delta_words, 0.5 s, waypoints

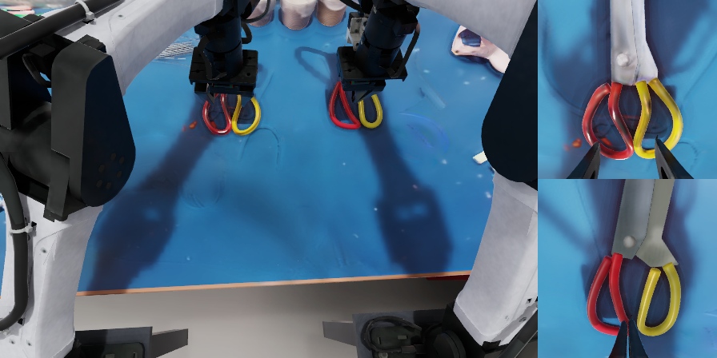R 172 505 368, 0 100 0, 100 0 9, 0. L -57 505 356, 0 100 0, 100 0 -4, 47. Camera 543, 3 93 38, 100 -3 0

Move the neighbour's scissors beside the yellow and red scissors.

R right 4 near 6 cw 1 L left 10 up 65 near 24 tipaway 10 tipright 1
